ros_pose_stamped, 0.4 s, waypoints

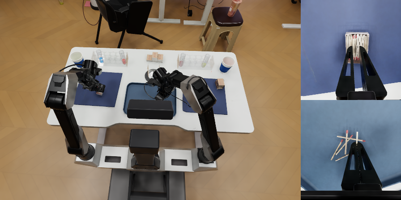R 315 -72 15, 13 21 -97, 85 -53 0, 1. L 349 294 32, 32 -7 -95, -24 -97 0, 9. Camera -177 -21 909, 47 1 -88, 2 -100 1
right_pose: {position: {x: 0.3151, y: -0.0720, z: 0.0151}, orientation: {x: -0.867, y: -0.484, z: -0.107, w: 0.059}}
right_gripper: {position: 0.0006}
left_pose: {position: {x: 0.3486, y: 0.2936, z: 0.0322}, orientation: {x: 0.979, y: -0.117, z: 0.164, w: 0.018}}
left_gripper: {position: 0.0089}

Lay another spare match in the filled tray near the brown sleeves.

right_pose: {position: {x: 0.3131, y: -0.0759, z: 0.0412}, orientation: {x: -0.874, y: -0.472, z: -0.101, w: 0.058}}
right_gripper: {position: 0.0000}
left_pose: {position: {x: 0.3471, y: 0.2929, z: 0.0420}, orientation: {x: 0.980, y: -0.117, z: 0.158, w: 0.019}}
left_gripper: {position: 0.0071}
